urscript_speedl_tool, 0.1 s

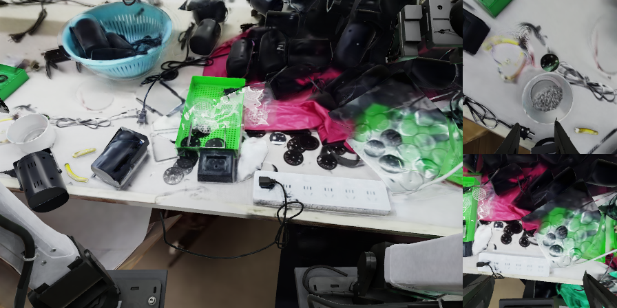R 285 264 369, 1 89 46, 100 -1 -1, 92. L -490 441 426, -9 92 39, 90 -9 42, 33. Camera 565, 0 81 59, 100 0 0

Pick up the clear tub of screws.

speedl(in_tool([0.000, 0.000, 0.000, 0.00, 0.00, 0.00]), a=5) # right
rq_move(0) # right
speedl(in_tool([0.008, -0.016, 0.005, 0.06, 0.01, -0.07]), a=5) # left
rq_move(164) # left
